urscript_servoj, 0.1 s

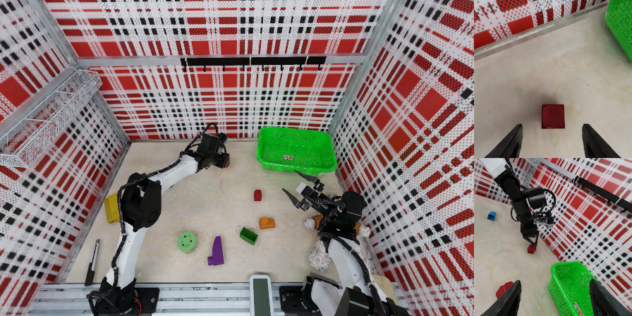R joints -19 61 23 38 -64 -34, 305 -253 243, 71 70 0, 58 -60 55, 68. L joints -28 135 112 -19 0 0, 558 4 83, 64 -34 -69, -47 -88 0, 58. Camera -52 -69 805, 64 0 -77, -1 -100 -1
servoj([-0.3359, 1.0672, 0.3990, 0.6671, -1.1143, -0.5913]) # right
rq_move(68) # right
servoj([-0.4912, 2.3597, 1.9463, -0.3333, -0.0037, -0.0041]) # left
rq_move(97) # left

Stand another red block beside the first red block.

servoj([-0.4953, 2.4648, 2.0119, -0.3445, -0.0136, -0.0123]) # left
